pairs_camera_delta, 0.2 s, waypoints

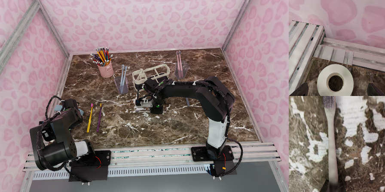R 53 88 927, -16 51 84, 7 -85 53, 11. L -460 198 831, -77 50 40, -26 -82 52, 76. Camera 847, -2 -53 -85

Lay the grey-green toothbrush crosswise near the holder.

R: position x=-3 y=+2 z=+1 rotation rx=-0.5 ry=-0.8 rz=-0.1 grip=-11 | L: position x=-2 y=+1 z=-6 rotation rx=-1.0 ry=-1.3 rz=-0.4 grip=+1
